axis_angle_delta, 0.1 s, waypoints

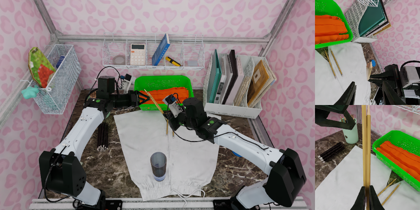R 344 5 241, 59 66 -47, 75 -66 0, 9. L 381 95 304, 35 -87 -34, -42 -47 77, 42. Camera -128 40 876, 64 0 -77, 0 -100 -1

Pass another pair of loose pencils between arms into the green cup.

right position: 0.1 0.1 -0.5; rotation: -0.36 0.85 -0.38 0.5; gripper: 0.0
left position: 1.9 -2.4 -0.8; rotation: -0.10 -0.25 0.96 2.4; gripper: 4.2
